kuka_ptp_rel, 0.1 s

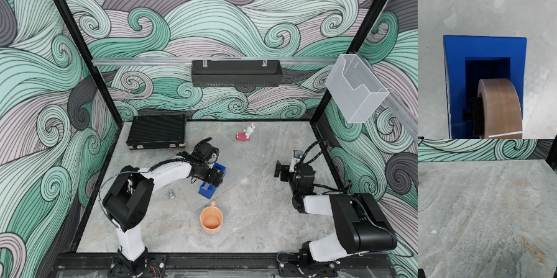R joints 3 88 21 44 9 1, 377 -316 98, 92 -13 -37, -12 -99 5, 96. L joints -36 106 71 -31 7 -9, 328 35 72, 26 -34 -90, -50 -85 18, 96. Camera -128 36 876, 64 1 -76, 0 -100 -1

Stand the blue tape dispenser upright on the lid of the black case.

L: PTP_REL {A1 -0.11, A2 0.64, A3 0.03, A4 0.59, A5 -0.08, A6 -0.03}
